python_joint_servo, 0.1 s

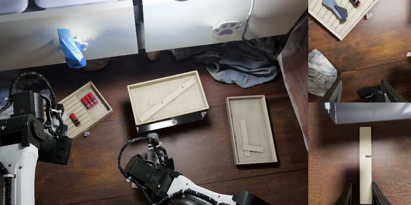R joints 53 106 55 -21 22 49, 268 6 14, 47 2 -88, 1 -100 -1, 31. L joints 3 98 92 -84 0 18, 306 266 180, -1 0 -100, -26 -97 0, 60. Camera 143 26 967, 32 -5 -95, -14 -99 0
right.servo_j([0.931, 1.844, 0.962, -0.367, 0.377, 0.861])
right.gripper.move(0.031)
left.servo_j([0.047, 1.718, 1.604, -1.466, -0.001, 0.310])
left.gripper.move(0.060)

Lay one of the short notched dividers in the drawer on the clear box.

right.servo_j([0.930, 1.871, 0.926, -0.369, 0.338, 0.863])
right.gripper.move(0.021)
